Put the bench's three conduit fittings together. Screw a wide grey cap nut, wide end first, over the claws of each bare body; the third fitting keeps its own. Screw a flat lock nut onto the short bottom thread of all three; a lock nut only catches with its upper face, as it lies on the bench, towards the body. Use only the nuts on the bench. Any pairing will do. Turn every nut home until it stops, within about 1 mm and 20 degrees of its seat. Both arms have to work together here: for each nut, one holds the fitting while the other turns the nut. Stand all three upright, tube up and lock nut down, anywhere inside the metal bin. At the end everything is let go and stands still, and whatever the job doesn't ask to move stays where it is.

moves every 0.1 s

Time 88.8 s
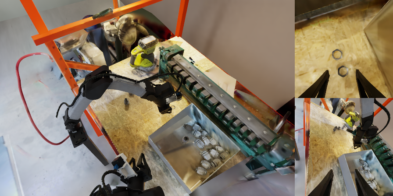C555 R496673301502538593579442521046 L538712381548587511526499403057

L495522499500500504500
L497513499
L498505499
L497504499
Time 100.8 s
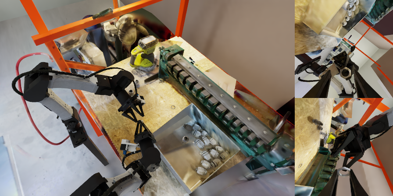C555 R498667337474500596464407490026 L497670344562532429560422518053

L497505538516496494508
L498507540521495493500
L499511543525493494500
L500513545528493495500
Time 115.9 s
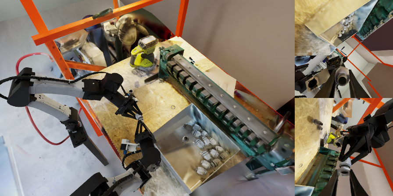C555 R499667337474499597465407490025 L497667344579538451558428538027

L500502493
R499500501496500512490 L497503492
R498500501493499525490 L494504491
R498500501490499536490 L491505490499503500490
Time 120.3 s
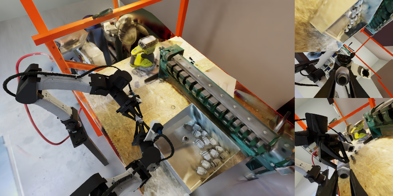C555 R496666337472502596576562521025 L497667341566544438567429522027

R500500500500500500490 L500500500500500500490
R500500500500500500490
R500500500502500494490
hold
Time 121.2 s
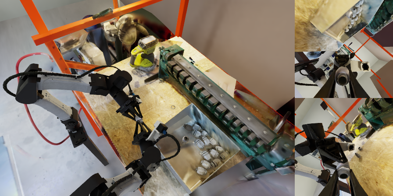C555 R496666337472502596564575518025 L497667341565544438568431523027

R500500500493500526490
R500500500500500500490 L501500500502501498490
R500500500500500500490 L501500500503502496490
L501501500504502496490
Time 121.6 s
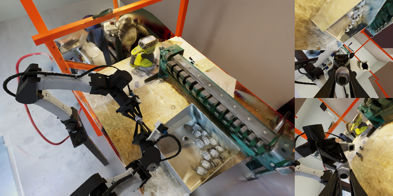C555 R495666337471501596561577517025 L497667341565544438569432525027

L501501500503502496490
L501501500503501496490
R500500500500500501523 L501501500503501496490
R500500500500500501523 L501501500503501496490
R500500500500500501519 L501501500503501496490
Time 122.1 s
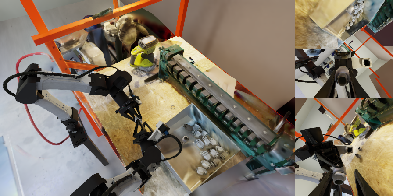C555 R497665337475502597561578515046 L496666339563543435569432523027

R494501498500496500500 L503503506504498498490
R492503497500496500500 L505503509504497498490
R492503497500495500500 L505502509504496498490
R495503487499496500500 L505502508503496499490
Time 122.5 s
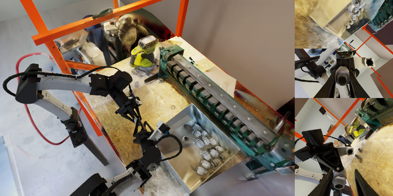C555 R497665338475501597561578515046 L496667338563542435569431521027

R498504476499497500500 L505502508503496499490
R500506464496501499500 L510502504507499497490
R500508456493505498500 L515504500511501495490
R494512455489508497500 L522507494516505493490
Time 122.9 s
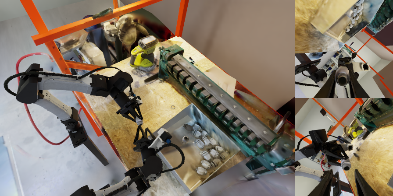C555 R499662327480503598565575511046 L498669339564546438568429517027

R490519456484511498500 L528505490520507491490
R488530456479512501500 L532502490523509488490
R488537454475513504500 L533501491524509487490
R492537466478509507500 L525499496518506489490
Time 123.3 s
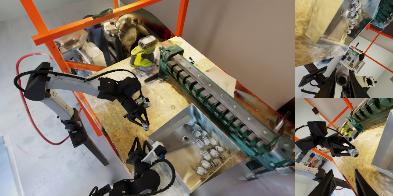C555 R498663314496516599572569492046 L506672335562553442563422495027

R490532464478507507500 L523500496517506490490
R488530460478506506500 L523501496518506491490
R486524462481505504500 L524499494516507491490
R483519475487501504500 L526501492518508491490
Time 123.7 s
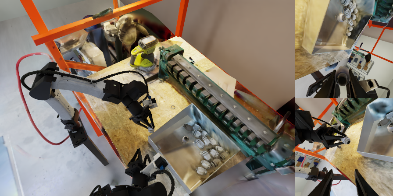C555 R499669303506534594568567471046 L512674333562557446556420479027

R481514488492497505500 L527504492520509491490
R485509495496497504500 L529505490523511491490
R490504497498498502500 L529506490524512491490
R493501498 L528508491525512491490
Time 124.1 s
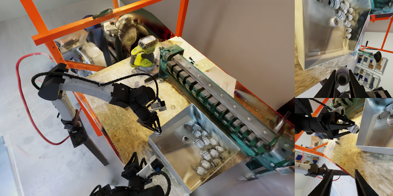C555 R496671302504539592568567469046 L520676329561562451545422456027

R495500498 L528509491525513492490
R496499499 L527510491525513492490
R498499500 L527510491525513493490
L526510491525514493490
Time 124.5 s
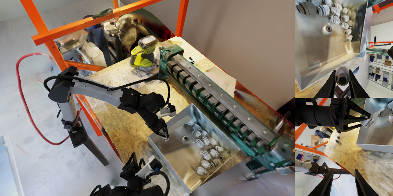C555 R495672301502539592568567469046 L529679326560568458531431434027

L527510491525514493490
L526510491526514494490
L525511491526514494490
L524511492525515495490
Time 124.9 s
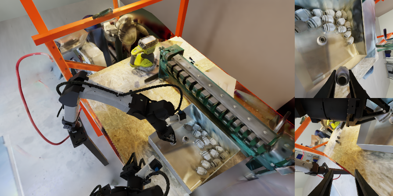C555 R495672301502539592568567469046 L538681322560572465515447416027

L524511492525515495490
L524512493525515496490
L524513492525515496490
L523513491525516497490
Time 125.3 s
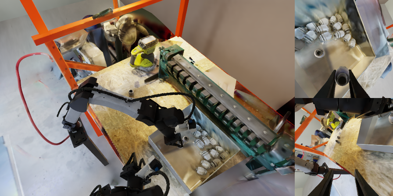C555 R495672301502539592568567469046 L546684318559576473498467406027

L522514491526516497490
L522516491525515498490
L522518492524515498490
L522528493519511499490
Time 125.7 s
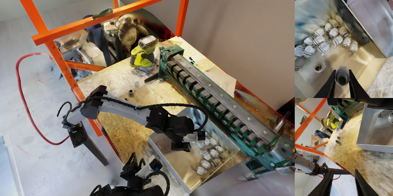C555 R495672301503539592568567469046 L555687314560578480482489402027

L521536495515508500490
L515535497511505502490
L511534498507503502490
L508527498504501501490
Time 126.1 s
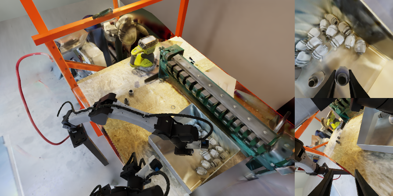C555 R495671301502539592568567470046 L559698314557581484476498403027

L507522497
L509520496
L508518496
L505519497
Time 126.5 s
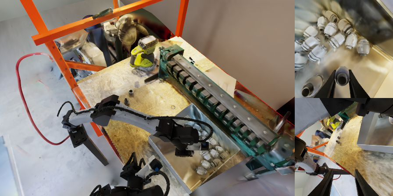C555 R495671301502539592568567470046 L561702313558580485476498403027

L503519497
L502518497
L501520498
L501521498
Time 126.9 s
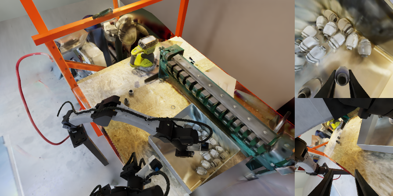C555 R495671301502539592568567470046 L561704313559580484476499403027

L500523498
L500520498
L500517498
L500514498
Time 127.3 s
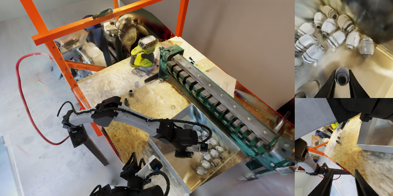C555 R495671301502539592568567470046 L561706313558580484476499403027

L500512498
L500513498
L499513498
L499512498
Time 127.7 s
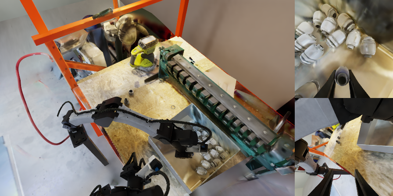C555 R495671301502539592568567470046 L561708313558580485476499403027

L499507498
L500502499
hold
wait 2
L500501500500500500522
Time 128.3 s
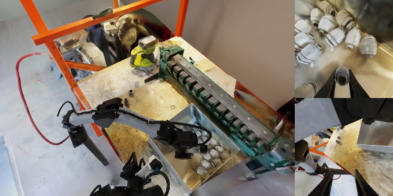C555 R495671301502539592568567470046 L561709313558580485476500403028

L500501500500500500522
L499501500500500500518
L500500500
hold
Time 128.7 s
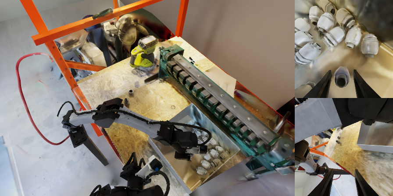C555 R495671301502539592568567470046 L561710313558580486476500403047

L500498500
L497490501
L495481502
L490464503
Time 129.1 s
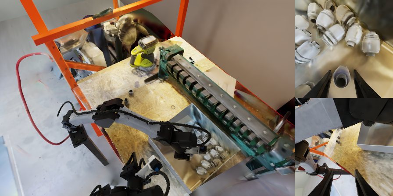C555 R495671301502539592568567470046 L560711313557581486476500403047

L486446503
L481428506
L479413508499500496500
L483429507499500497510
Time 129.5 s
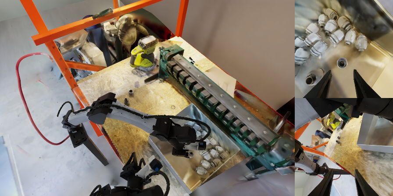C555 R495671301502539592568567470046 L557700314557581486476500403047

L483443519499497498510
L482457530500495500506
L483468541500493501500
L488468552500491499500
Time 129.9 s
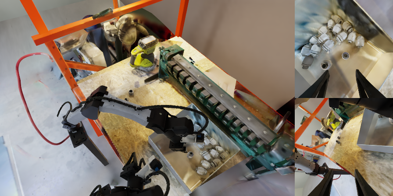C555 R495671301502539592568567470046 L552688320557581488479500402057

L493468554499490497500
L494470552499490497500
L495472548499491496500
L495472546499492496500
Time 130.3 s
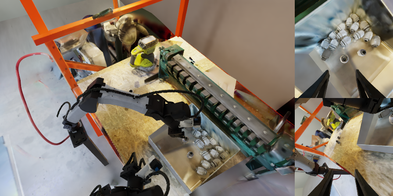C555 R495671301502539592568567470046 L551687336557582494490500401057

L495473547499492495500
L496471548500491494500
L496471547500492494500
L498471547500492493500
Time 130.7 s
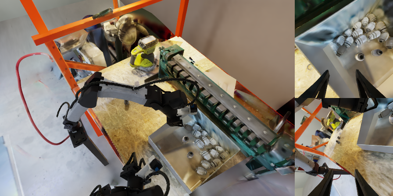C555 R495671301502539592568567470046 L549686349557582499499500400057

L498471548500492493500
L497473547500492493500
L497473547500492493500
L497474546500493493500
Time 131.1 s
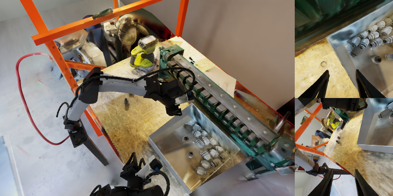C555 R495671301502539592568567470046 L548686366558581506511500401057

L497474546501493493500
L497479545501493494500
L497484544501493494500
L497487536501495495500
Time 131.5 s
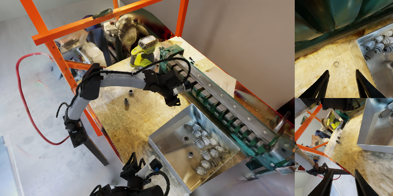C555 R495671301502539592568567470046 L547685381559580512520500402057

L498502526500497495500
L499514517500498496500
L500519511500499496500
L503516508500500496500
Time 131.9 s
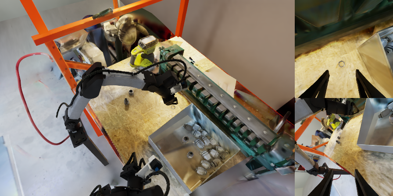C555 R495671301502539592568567470046 L545693385559580514523500403057

L506512507501500495500
L506512507500500496500
L504513506500501497500
L503511505
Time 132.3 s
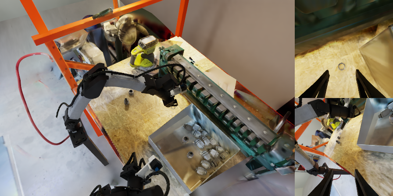C555 R495671301502539592568567470046 L546697386560578515523500403057

L502508505
L502506505
L502505505
L501507505
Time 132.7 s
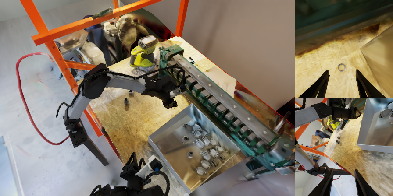C555 R495671301502539592568567470046 L546700386561578515523500403057

L501507505
L501505505
L501502505
L500500505
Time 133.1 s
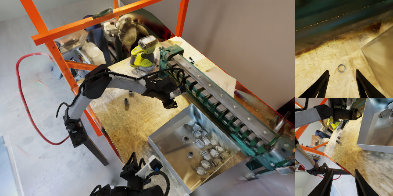C555 R495671301502539592568567470046 L547702386561578515523500403057

L500499505
L499499505
L499499504
hold
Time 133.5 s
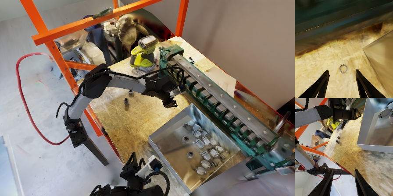C555 R495671301502539592568567470046 L546702388562577515523500403057

hold
L500500498
L500499498
L500499499
